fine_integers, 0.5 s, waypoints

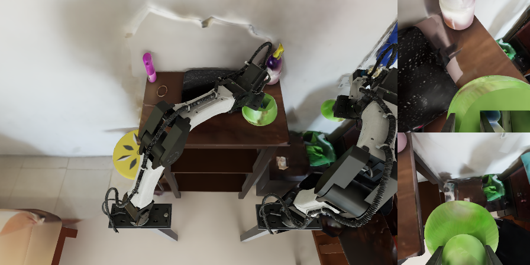R 317 -422 173, 54 -9 -84, -18 -98 0, 39. L 405 -149 121, 52 -41 -75, -56 -83 6, 22. Camera -124 32 844, 46 2 -89, 1 -100 -2
31708,-42215,17292,29562,-2692,8752,3896,40544,-14933,12084,26058,-7679,9571,2174

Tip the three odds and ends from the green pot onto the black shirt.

31708,-42214,17291,29564,-2694,8731,0,42401,-14940,16371,23960,-8103,11031,0
